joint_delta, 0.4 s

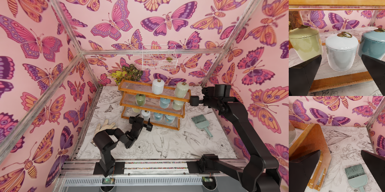R joints 1 70 73 -44 -1 -1, 353 -296 279, 76 3 -65, 4 -100 -1, 86. L joints -43 106 21 70 -20 -5, 328 75 68, 89 -38 -24, -39 -92 -1, 86. Camera -48 69 800, 63 0 -77, -1 -100 -1

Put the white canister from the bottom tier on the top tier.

L507523536490503497500
